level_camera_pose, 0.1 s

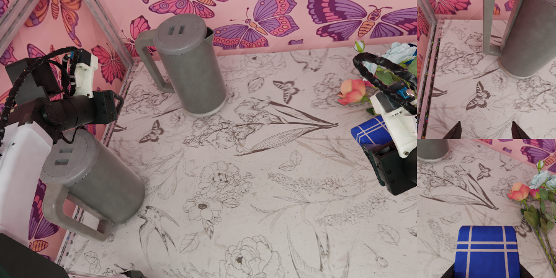R 174 475 262, -22 61 76, 93 -9 35, 51. L -336 472 441, 17 68 71, 98 -5 -18, 45. Camera 700, -20 82 54, 97 23 0
R544619316478561576593491535051 L416618360517568571598495482045

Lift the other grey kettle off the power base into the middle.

R544619316478561576593491535010 L417613375513549586599500485043
